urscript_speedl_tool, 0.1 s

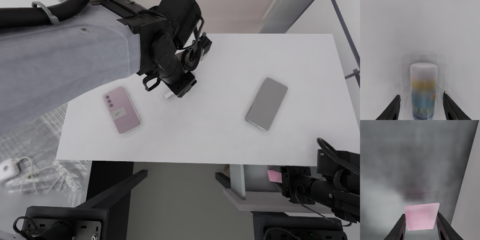R 342 488 -102, 0 100 1, -4 1 -100, 40. L -1 367 201, 25 94 22, 65 0 -76, 56. Camera 553, -1 98 21, 100 1 0

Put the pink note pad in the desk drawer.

speedl(in_tool([0.000, 0.011, 0.020, -0.04, -0.02, 0.00]), a=5) # right
rq_move(255) # right
speedl(in_tool([-0.002, 0.003, 0.005, -0.04, -0.02, 0.00]), a=5) # left
rq_move(100) # left
